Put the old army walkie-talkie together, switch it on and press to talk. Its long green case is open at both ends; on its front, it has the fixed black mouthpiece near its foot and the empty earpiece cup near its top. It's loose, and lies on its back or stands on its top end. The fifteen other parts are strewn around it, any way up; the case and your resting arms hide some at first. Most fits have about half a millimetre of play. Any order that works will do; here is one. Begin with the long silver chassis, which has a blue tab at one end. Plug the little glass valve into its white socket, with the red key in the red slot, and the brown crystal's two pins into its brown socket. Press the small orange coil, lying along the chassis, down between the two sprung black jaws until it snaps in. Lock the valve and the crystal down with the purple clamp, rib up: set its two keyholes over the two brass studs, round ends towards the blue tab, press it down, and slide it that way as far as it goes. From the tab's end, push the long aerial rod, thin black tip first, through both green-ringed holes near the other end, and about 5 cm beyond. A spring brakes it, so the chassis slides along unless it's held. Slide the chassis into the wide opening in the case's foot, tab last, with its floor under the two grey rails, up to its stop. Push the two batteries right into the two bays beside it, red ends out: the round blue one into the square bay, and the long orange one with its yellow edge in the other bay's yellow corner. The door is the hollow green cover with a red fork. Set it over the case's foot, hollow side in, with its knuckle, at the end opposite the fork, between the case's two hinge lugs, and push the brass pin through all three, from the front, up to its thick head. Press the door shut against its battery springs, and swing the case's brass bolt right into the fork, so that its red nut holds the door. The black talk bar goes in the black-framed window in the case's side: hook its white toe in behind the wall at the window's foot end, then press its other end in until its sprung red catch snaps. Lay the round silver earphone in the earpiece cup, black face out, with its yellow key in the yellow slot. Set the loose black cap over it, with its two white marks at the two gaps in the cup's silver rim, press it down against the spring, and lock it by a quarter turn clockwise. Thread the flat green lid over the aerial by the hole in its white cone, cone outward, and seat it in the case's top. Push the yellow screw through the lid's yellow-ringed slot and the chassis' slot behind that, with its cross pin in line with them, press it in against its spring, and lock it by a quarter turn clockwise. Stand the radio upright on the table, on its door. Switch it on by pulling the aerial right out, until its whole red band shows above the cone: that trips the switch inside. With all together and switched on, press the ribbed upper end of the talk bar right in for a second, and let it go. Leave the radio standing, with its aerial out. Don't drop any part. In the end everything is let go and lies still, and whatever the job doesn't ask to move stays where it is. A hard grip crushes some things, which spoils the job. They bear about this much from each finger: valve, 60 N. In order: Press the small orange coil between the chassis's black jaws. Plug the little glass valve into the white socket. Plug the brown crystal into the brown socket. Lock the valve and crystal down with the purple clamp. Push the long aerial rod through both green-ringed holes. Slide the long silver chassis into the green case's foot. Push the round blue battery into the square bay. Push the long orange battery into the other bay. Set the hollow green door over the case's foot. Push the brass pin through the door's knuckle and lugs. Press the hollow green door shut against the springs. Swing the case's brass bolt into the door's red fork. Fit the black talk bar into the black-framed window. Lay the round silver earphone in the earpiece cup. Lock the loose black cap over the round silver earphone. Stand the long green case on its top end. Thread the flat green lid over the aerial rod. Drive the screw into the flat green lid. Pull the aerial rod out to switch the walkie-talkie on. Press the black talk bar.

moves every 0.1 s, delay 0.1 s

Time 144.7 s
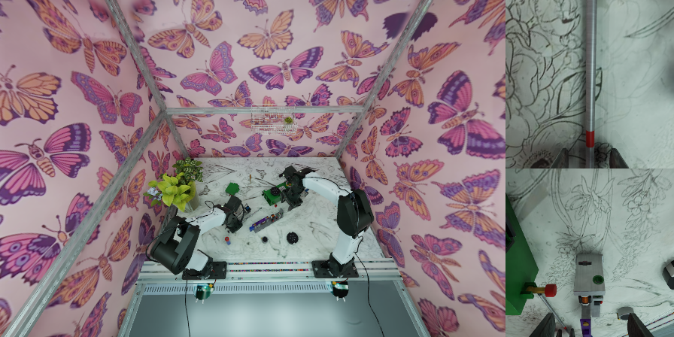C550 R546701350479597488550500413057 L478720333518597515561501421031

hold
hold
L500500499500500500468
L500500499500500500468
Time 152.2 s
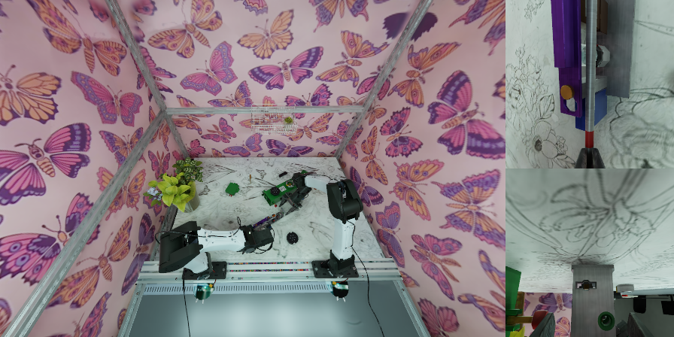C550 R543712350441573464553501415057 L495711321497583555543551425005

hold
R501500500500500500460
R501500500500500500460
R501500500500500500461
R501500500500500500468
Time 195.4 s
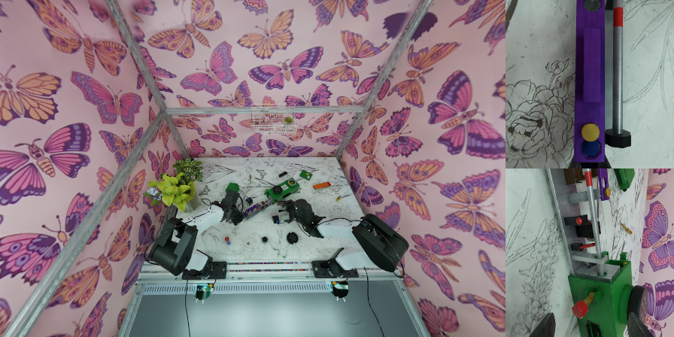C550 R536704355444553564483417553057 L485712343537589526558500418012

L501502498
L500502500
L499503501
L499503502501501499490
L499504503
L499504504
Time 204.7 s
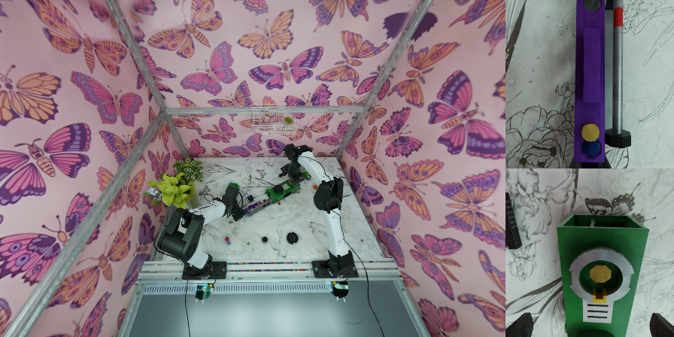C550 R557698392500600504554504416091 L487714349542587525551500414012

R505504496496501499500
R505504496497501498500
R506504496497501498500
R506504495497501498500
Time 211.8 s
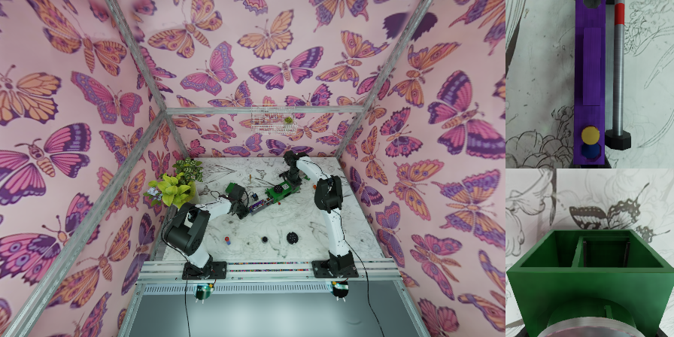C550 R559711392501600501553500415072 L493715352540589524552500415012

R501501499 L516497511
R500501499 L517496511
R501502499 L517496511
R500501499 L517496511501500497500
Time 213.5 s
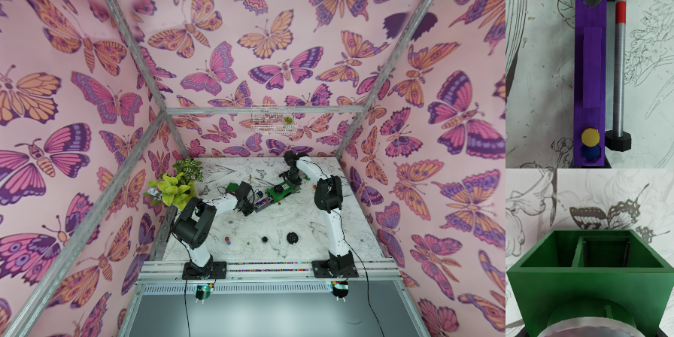C550 R559711392502600501553500415072 L499715356538590523552500414012

L510496507502500496500
L509497507502500496500
L509496507502500496500
L509496507502500496500
L509497507502500496500
L509496507502500496500
L509496507502500496500
L509496506502500496500
L509496506502500496500
L509496506502500496500
L508495506502501497500
L507493505502502499500
L512493508502502499500
L517494511502501498500
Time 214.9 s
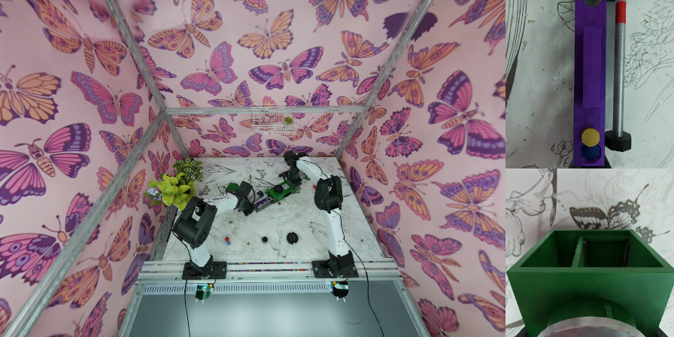C550 R559711392502600501553500415072 L500715357538590523552500414012

L518494511502501498500
L519493512502501498500
L520493512502501498500
L521494513502501498500
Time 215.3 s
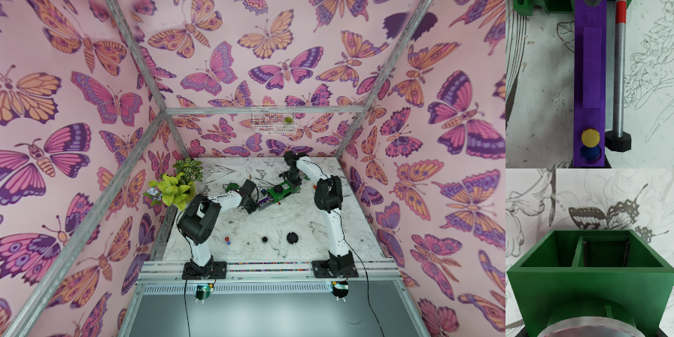C550 R559711392502600501553500415072 L505715360537590523551500414012

L520494512502501498500
L520494512502501497500
L519494512502501497500
L519494512502501497500
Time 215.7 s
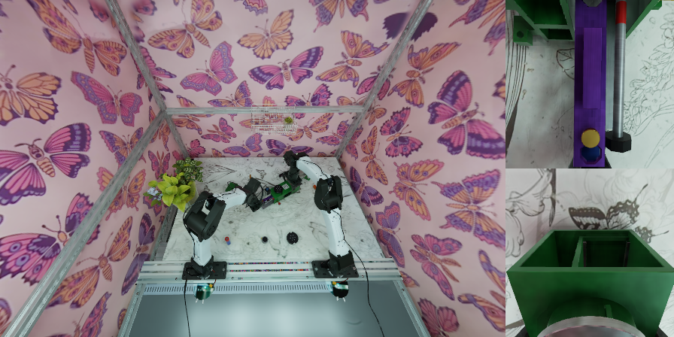C550 R559711392502600501553500415072 L510715363537590523551501414012

L520494512502501498500
L520494512
L518494511
L515495510
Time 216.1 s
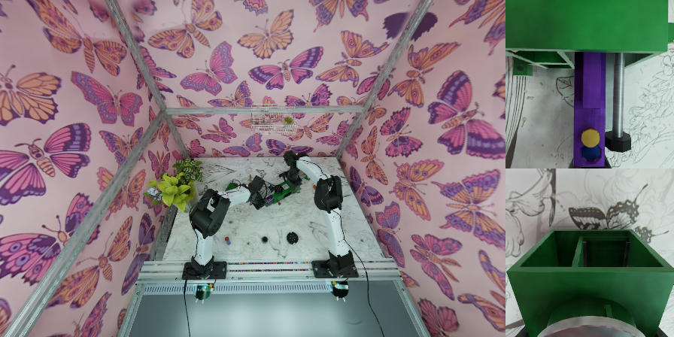C550 R559711392502600501553500415072 L515715366538590523551501414012

L513495508
L509495506
L508495506
L508495506
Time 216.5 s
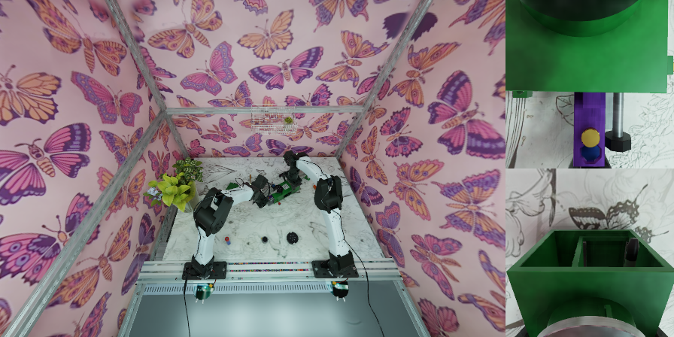C550 R559711392502600501553500415072 L518715367538590523551501414012

L510495507
L511495507
L508495505
L505495504
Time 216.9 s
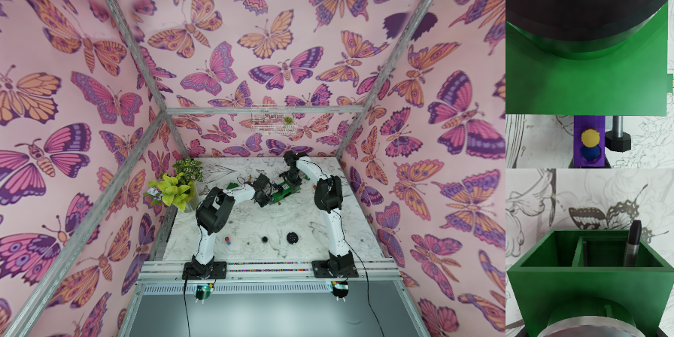C550 R559711392502600501553500415072 L520715369538590523551501414012

L503495503
L503495503
L503495503
L503495503
L503495503
L503495503
L503495502
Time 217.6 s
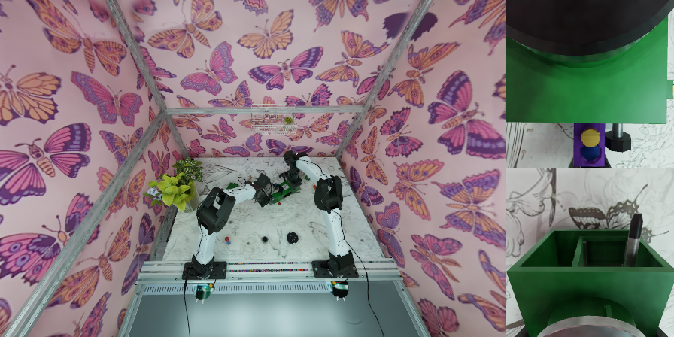C550 R559711392502600501553500415072 L520715369538590523551501414012

L502495502
L502495502
L502495502
L502496502
L502496502
L502496502
L502496502
L502496502
L502496502
L502496502
L506496504
L510495506
L509496506
L511496507
L513496508502500498500
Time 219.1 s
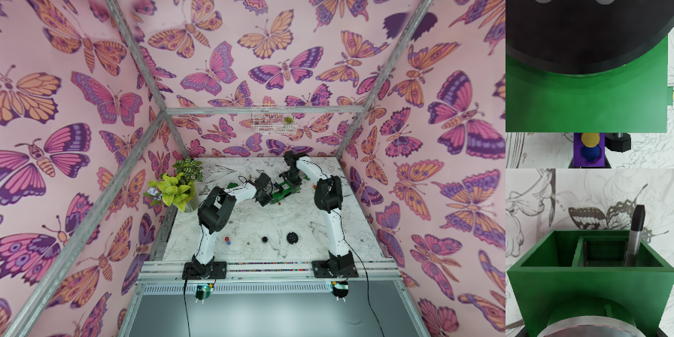C550 R559711392502600501553500415072 L521714369537590522551500414012

L513496508502500497500
L514495508503500497500
L513495507502500497500
L514495508502500497500
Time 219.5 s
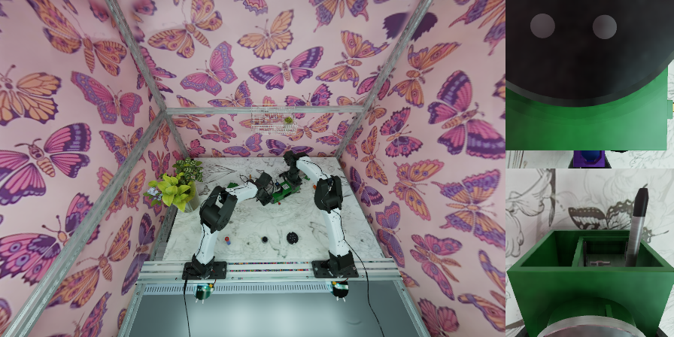C550 R559711392502600501552500415072 L523714371537590522551500414012

L515495508502500497500
L512495506502500497500
L509495505502500498500
L508495504502500498500
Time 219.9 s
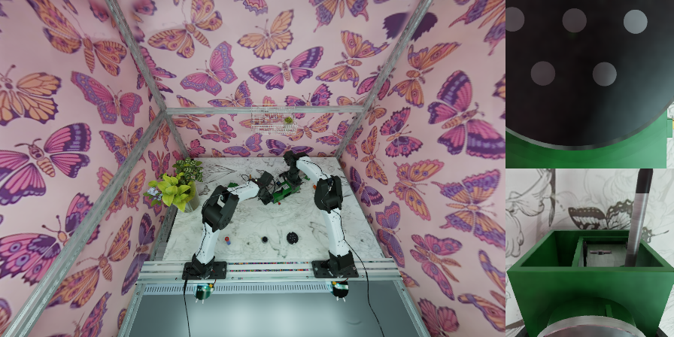C550 R559711392502600501552500415072 L525714372537590522550500414012

L508495504502500498500
L508495504502500498500
L508495504502500498500
L507495504502500497500
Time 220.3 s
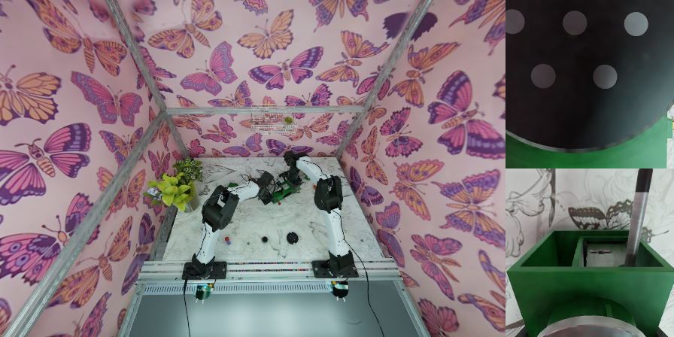C550 R559711392502600501552500415072 L525714372537590522550500414012

L507495504503500497500
L507495504503500497500
L506495503502500497500
L505495503502500498500
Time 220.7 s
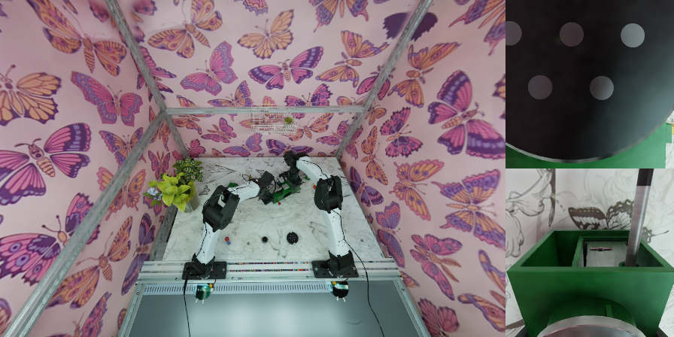C550 R559711392502600501552500415072 L525714372537590522551501414012

L504495503
L504495503
L504495503
L504495503
L504495503
L504496503
L503496502
L503496502
L503496502
L503496502
L503496502
L503496502
L502496502
L502496502
L502496502
L502496502
L502496502
L502496502
L502497501501500499514
L502499501500500499512
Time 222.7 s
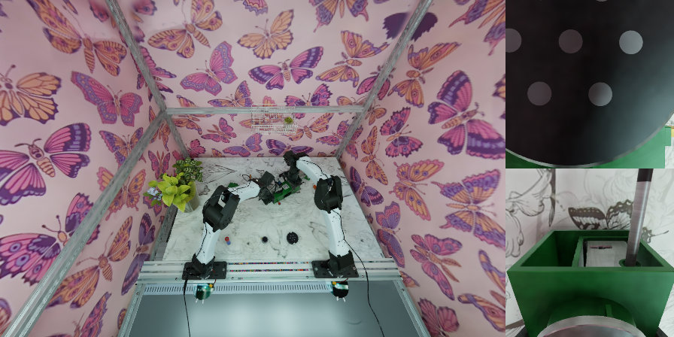C550 R559711392503600501552500415073 L527714373539589523550501414015

L498501499499500501508
R498500498 L494503501
R498500498 L486489497499498503500
R498500498 L478475493498496503500
R498500498 L470467488495493503523
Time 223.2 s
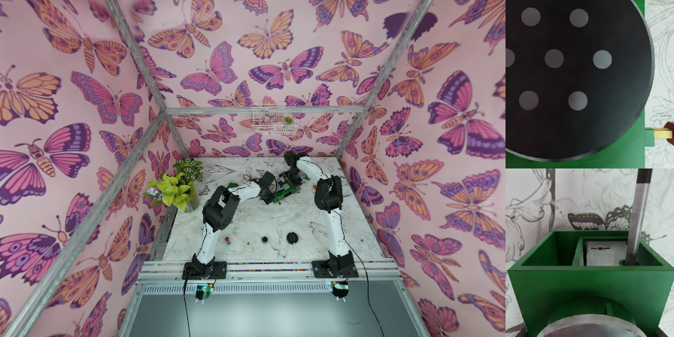C550 R560711392503600501552500414072 L528711372541588524550500413024

R497500498 L462467483491489504523
R496500498 L455480478484484506512
R496500498 L439512463471481515500
R496500498 L436549460466483521500
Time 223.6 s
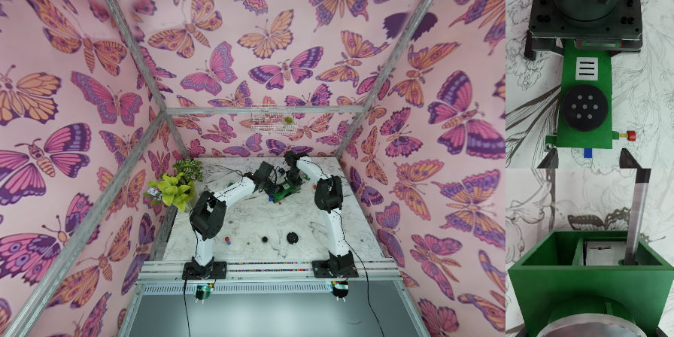C550 R560711392504600502552500415072 L530682375556574537555501416046

R496500498 L440567459466487525500
R497500498 L446569460469491525500
R497500498 L449567461472492525500
R497500498 L450565463473493524500
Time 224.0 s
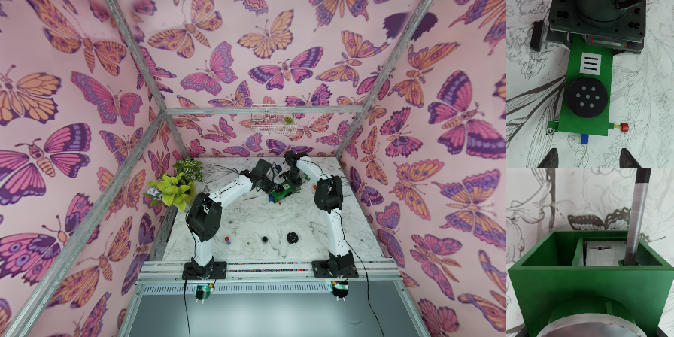C550 R560711392504600502552500415072 L528682374554577534559495419046

R497500498 L450564464474493524500
R497500498 L452562465475494524500
R497500498 L458554467477496522500
R497500498 L459536463475492518500
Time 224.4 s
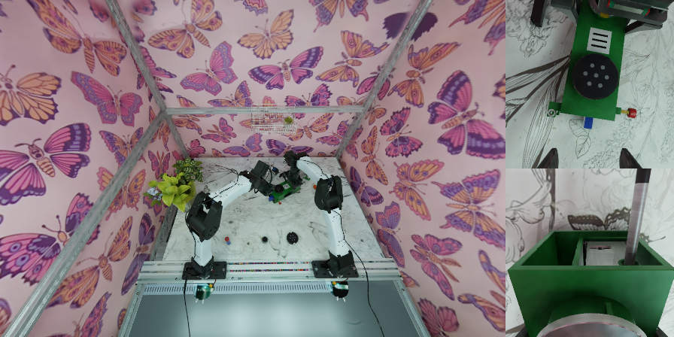C550 R560711392504600502552500415072 L522690373545584530564493423046

R497500498 L458518459473488513500
R497500498 L456502457472484510500
R497500498 L456490456472482508500
R497500498 L458480454473481506500
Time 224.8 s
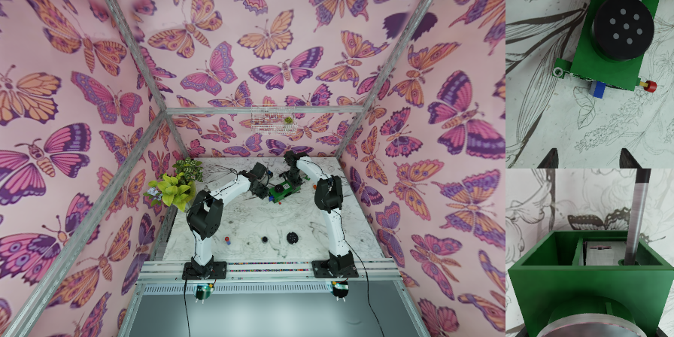C550 R560711392504600502552500415072 L512695368535592520575485435046

R497500498 L461472454474481504500
R497500498 L462468454474481502500
R497500498 L463469453473480502500
R497500498 L463470451472480503500
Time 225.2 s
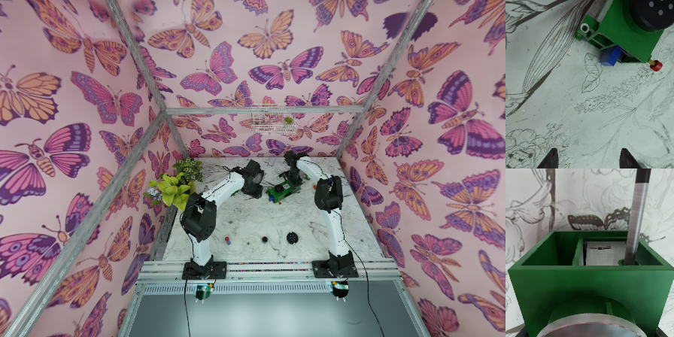C550 R560711392504600502552500415072 L503689363533594512586476455046

R497500498 L464471450472481503500
R497500498 L464470448472481503500
R497500498 L463470447471481502500
R497500498 L464473445470481502500
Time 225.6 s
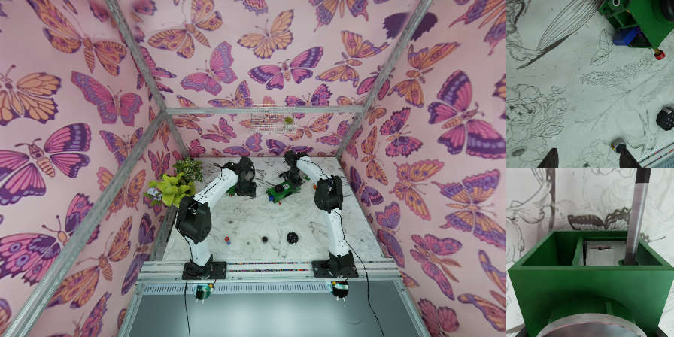C550 R560711392504600502552500415072 L495683358531595503593470478046

R497501498 L465478443470482503500
R497500498 L467486440468484504500
R497500498 L469492438468485504500
R497500498 L470502434466486504500
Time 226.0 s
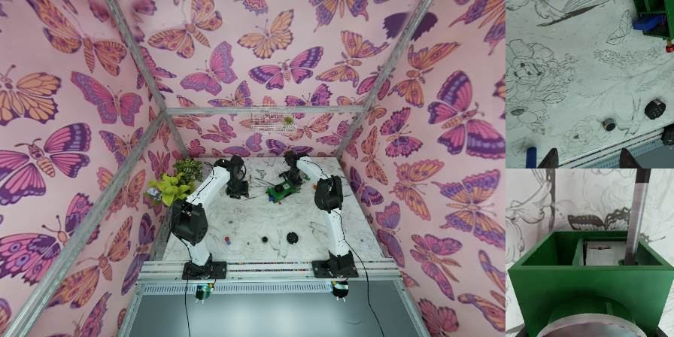C550 R560711392504600502552500415072 L487680353532595495595468498046

R497500498 L470510431464487505500
R497500498 L472513431464487505500
R497500498 L473512433465487504500
R497500498 L474510434465488504500
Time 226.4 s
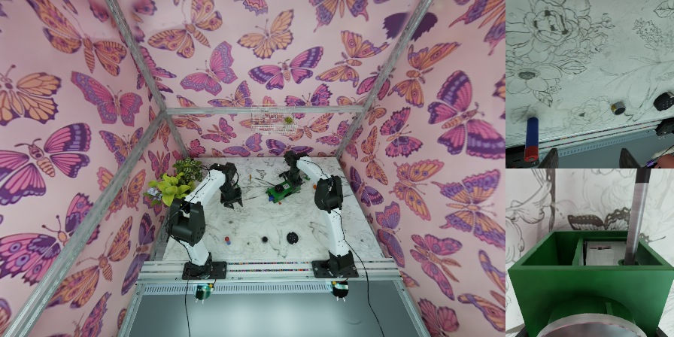C550 R560711392504600502552500415072 L478690342531592475594474521046

R497500498 L475507436466488503500
R497500498 L478504438467489503500
R497500498 L482501442468490503500
R497500498 L486497447471491502500
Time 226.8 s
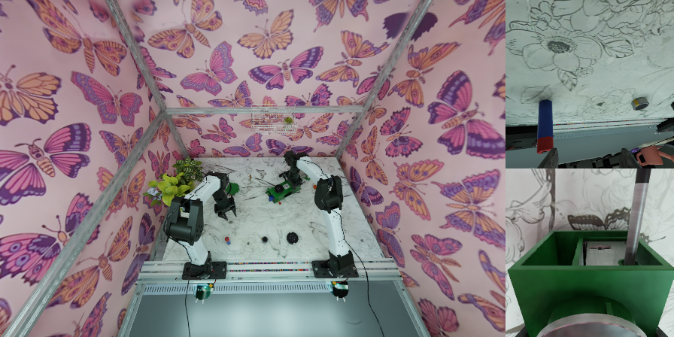C550 R560711392504600502552500415072 L470698332532587462591482537046

R497500498 L492491456475494501500
R497500498 L493490458476495501500
R497500498 L494490460476496501500
R497500498 L494491459476495501500
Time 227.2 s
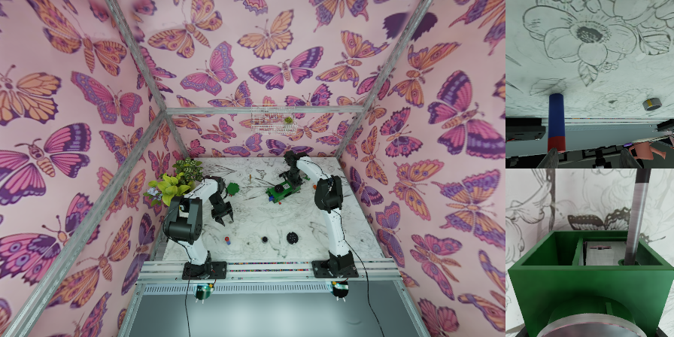C550 R560711392504600502552500415072 L468701328533584457590486542046

R497500498 L494489461476495501500
R497500498 L495487463478496500500
R497500498 L496486464478496500500
R497500498 L497486463478497500500
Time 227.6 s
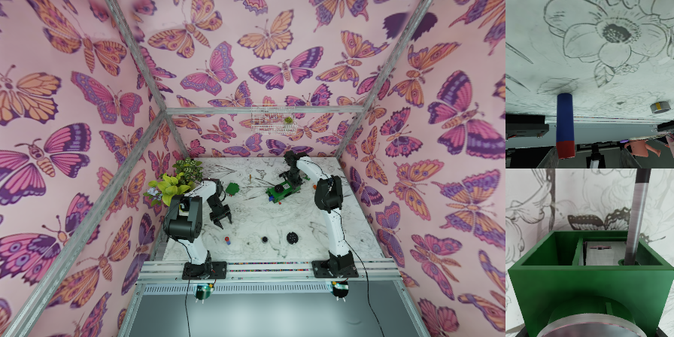C550 R560711392504600502552500415072 L466704325534581453588490547046

R497500498 L497486463478497500500
R497500498 L498484465479497500500
R497500498 L499482467480498500500
R497500498 L500480469481499500500
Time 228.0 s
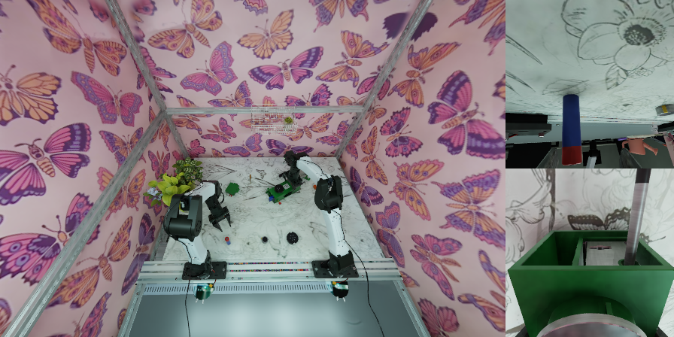C550 R560711392504600502552500415072 L465705323535580451587492549046

R497500498 L501480469482499500500
R497500498 L501479469482499500500
R497500498 L501479469482499500500
R497500498 L501479470482499500500
R497500498 L500480470482499500500
R497500498 L500481472484499500500
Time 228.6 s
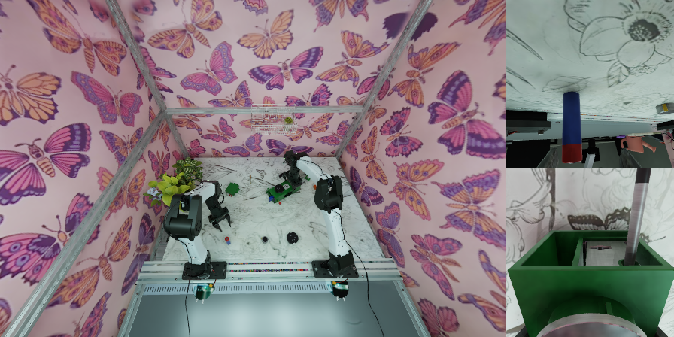C550 R560711392504600502552500415072 L465705322536578449586493550046

R497500498 L499483476485500500500
R497500498 L499485480488500500500
R497500498 L499488484490500501500
R497500498 L499490488493500501500
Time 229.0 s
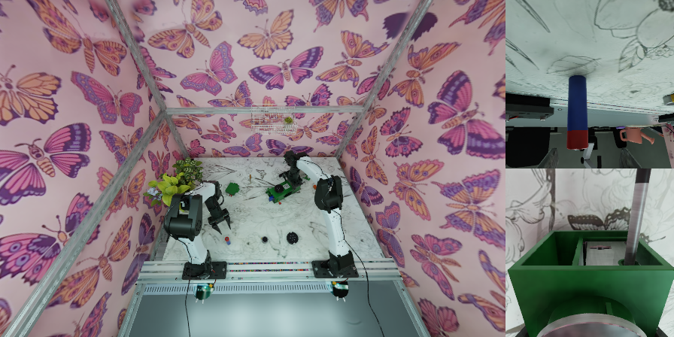C550 R560711392504600502552500415072 L465702318536574443586497551046

R497500498 L499493491495500500500
R497500498 L499495495497500500500
R497500498 L499497498
R497500498
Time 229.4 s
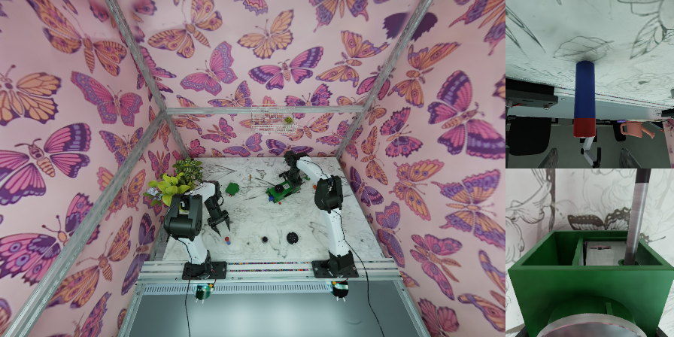C550 R560711392504600502552500415072 L465700316536571439586500551046

R497500498
R497500498
R497500498 L500501502
R497500498
R497500498 L500501502
R497500498
R497500498
R497500498
R497500498
R497500498 L501505498
R497500498 L502509495500500499500
R497500498 L502511493
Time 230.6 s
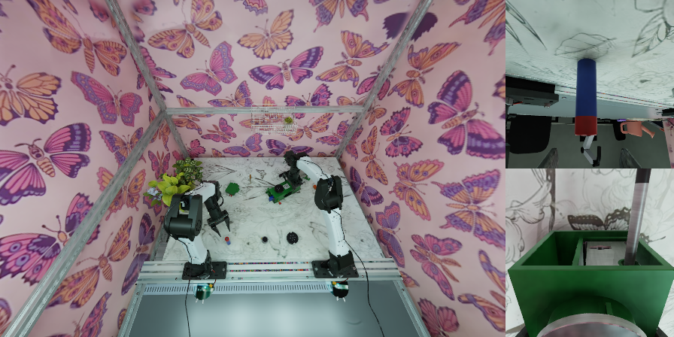C550 R560711392504600502552500415072 L465701315536570439586500551046

R497500498 L503509493499501499500
R497500498 L504509495
R497500498 L504509495
R497500498 L504510493
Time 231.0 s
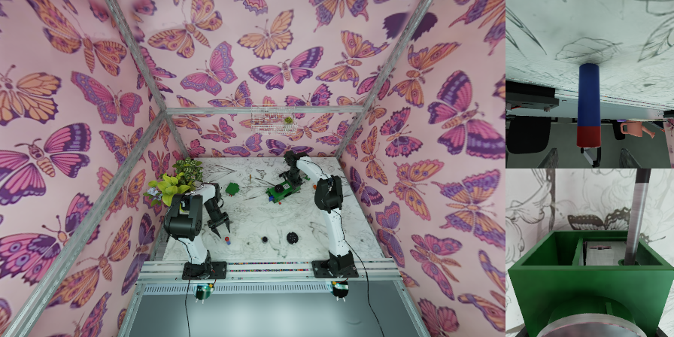C550 R560711392504600502552500415072 L465703314537570439586500551046

R497500498 L505510492
R497500498 L505509493
R497500498 L504506495
R497500498 L503504497
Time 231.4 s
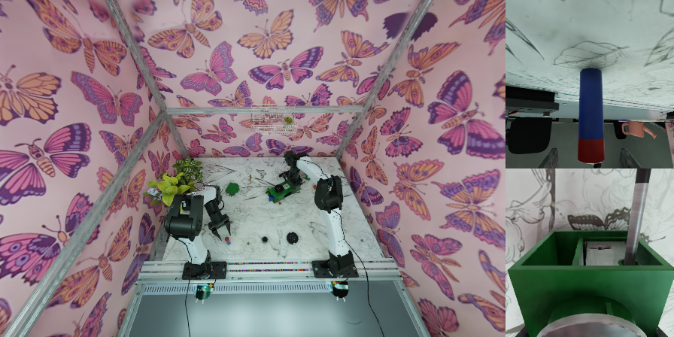C550 R560711392504600502552500415072 L466705312537570438586499551046

R497500498 L503503498
R497500498 L503502497
R497500498 L503502497
R497500498 L502501497
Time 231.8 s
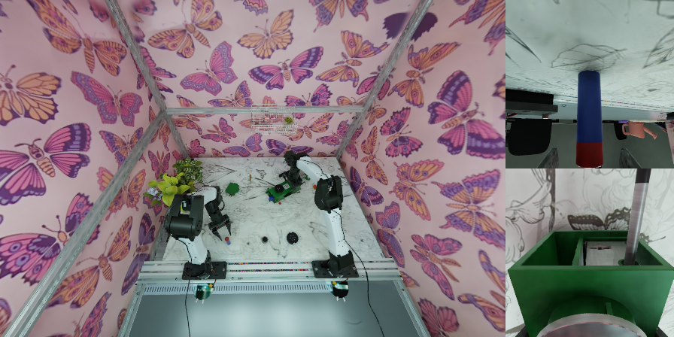C550 R560711392504600502552500415072 L466705312537570438586499550046

R497500498
R497500498
R497500498
R497500498
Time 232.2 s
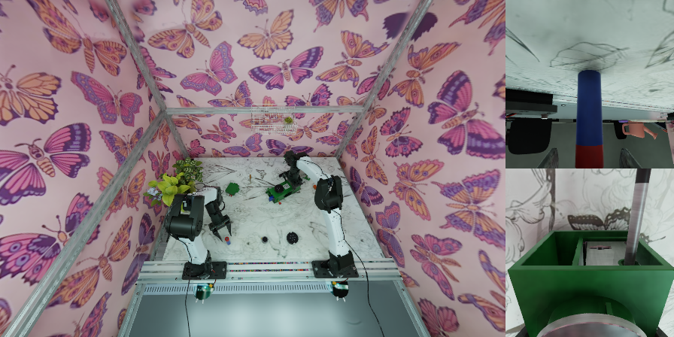C550 R560711392504600502552500415072 L467706312537570438586499551046

R497500498
R497500498
R497500498
R497500498 L500500500500500500460
R497500498 L500500500500500500460
R497500498 L500500500500500500475
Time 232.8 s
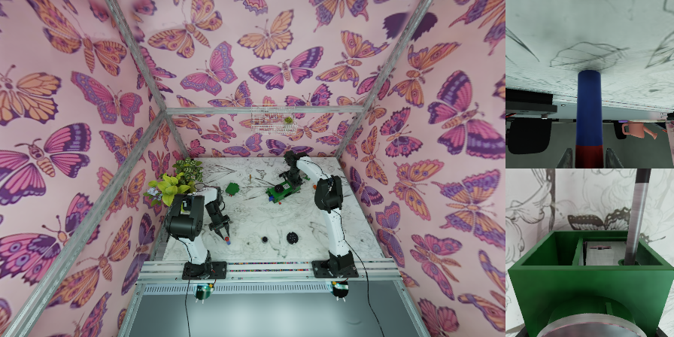C550 R560711392504600502552500415072 L467706312537570438586500551020

R497500498 L500500500500500500481
R497500498 L500500500500500500481
R497500498 L500500500500500500481
R497500498
R497500498
R497500498
R497500498
R497500498
R497500498
R497500498
R497500498
R497500498
R497500498
R497500498
R497500498
R497500498
R497500498 L502493504503502499490
R497500498 L504485507506504498490
R497500498 L508484513511507496490
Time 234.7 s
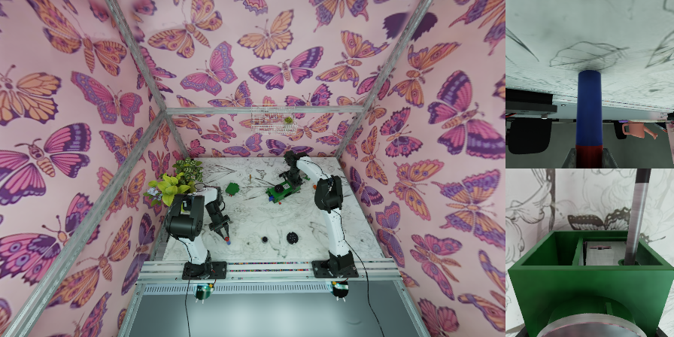C550 R560711392504600502552500415072 L467705312536570439587499550020

R497500498 L510484518515509494490
R497500498 L513490520516511493490
R497500498 L514494522518512491490
R497500498 L516498526521513490490
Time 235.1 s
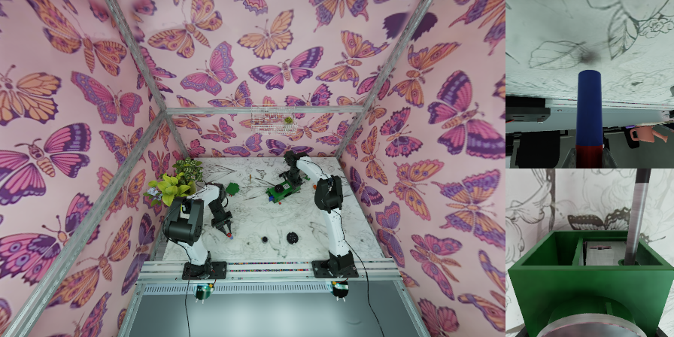C550 R560711392504600502552500415072 L471702316534577445591488540020

R497500498 L516499530523513490490
R497500498 L517499533525514489490
R497500498 L518499535526514489490
R497500498 L519499536527514489490
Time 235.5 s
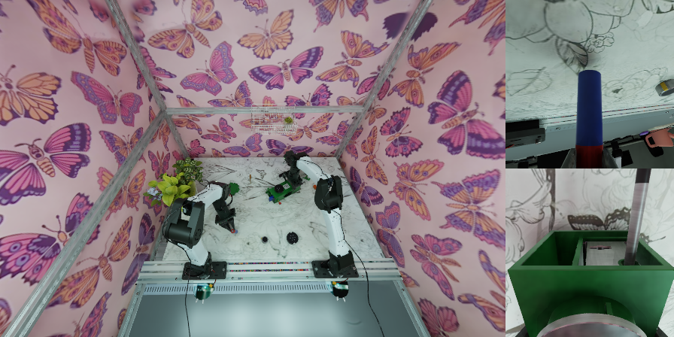C550 R560711392504600502552500415072 L475703322534583456594475525020

R497500498 L519498537527514489490
R497500498 L520497539528514488490
R497500498 L520497540528515488490
R497500498 L521497541529515488490
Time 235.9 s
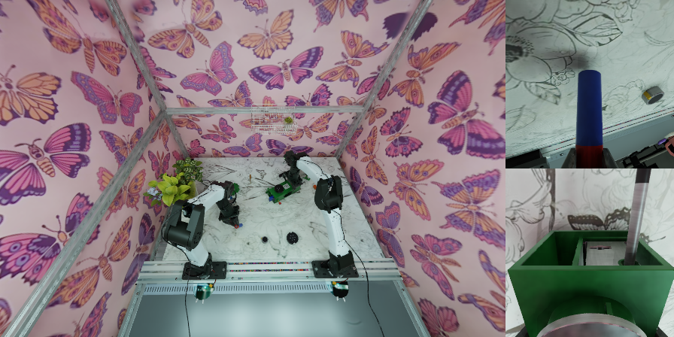C550 R560711392504600502552500415072 L479705329536588469593464506020

R497500498 L521497540529515488490
R497500498 L522498540529515488490
R497500498 L521500539529515488490
R497500498 L521503538528516488490
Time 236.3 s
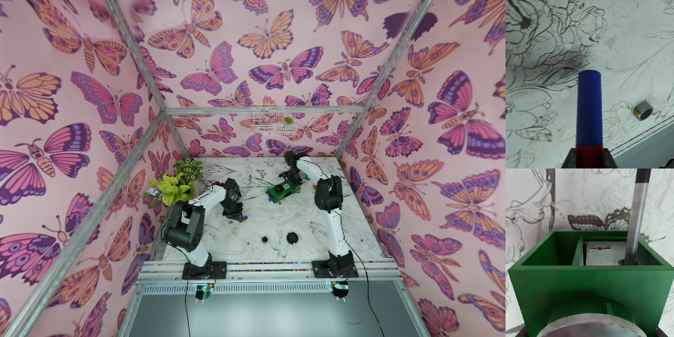C550 R560711392504600502552500415072 L484706337541590483589457486020

R497500498 L522503538529516488490
R497500498 L523503539529516488490
R497500498 L523504539529516488490
R497500498 L524504540529516488490
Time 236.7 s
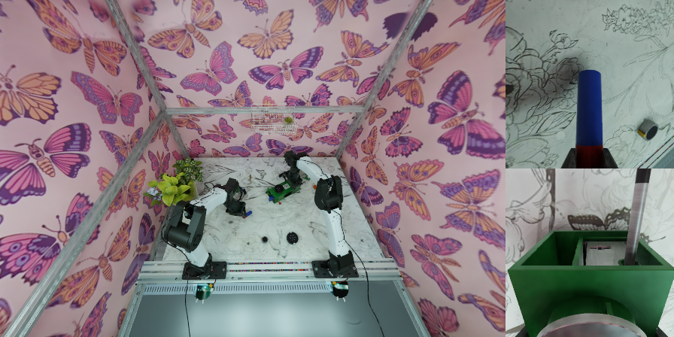C550 R560711392504600502552500415072 L489708344547588495582455465020

R497500498 L524505541529516488490
R497500498 L525506540529516488490
R497500498 L525506540529516488490
R497500498 L525504540530517487490
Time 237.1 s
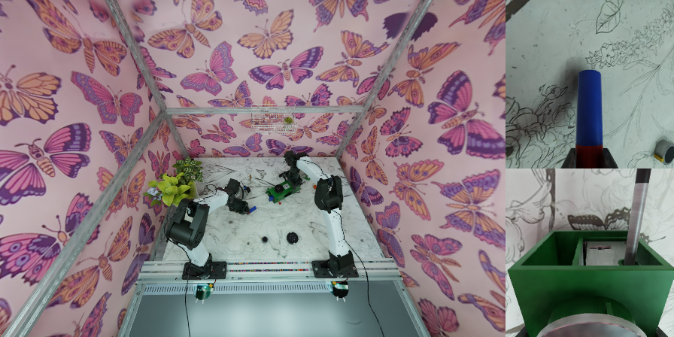C550 R560711392504600502552500415072 L493712351554584506572457446020

R497500498 L525502541531517487490
R497500498 L526501540530516488490
R497500498 L525500539528514489490
R497500498 L520498532523511491490
